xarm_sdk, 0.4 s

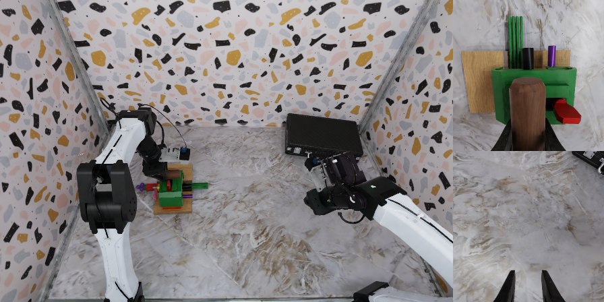R 276 -189 174, 48 20 -85, 39 -92 1, 28. L 403 266 119, 0 -27 -96, -100 -5 1, 30. Camera -136 88 848, 66 -4 -75, -2 -100 3
right.set_servo_cartesian([276.2, -188.8, 174.1, 179.4, -31.4, 23.2])
right.set_gripper_position(240)
left.set_servo_cartesian([402.5, 265.6, 118.6, 179.3, -15.6, -86.8])
left.set_gripper_position(257)

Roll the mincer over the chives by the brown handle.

right.set_servo_cartesian([276.3, -188.8, 174.1, 179.4, -31.4, 23.2])
right.set_gripper_position(247)
left.set_servo_cartesian([420.1, 265.7, 108.6, 182.4, -16.1, -87.6])
left.set_gripper_position(0)
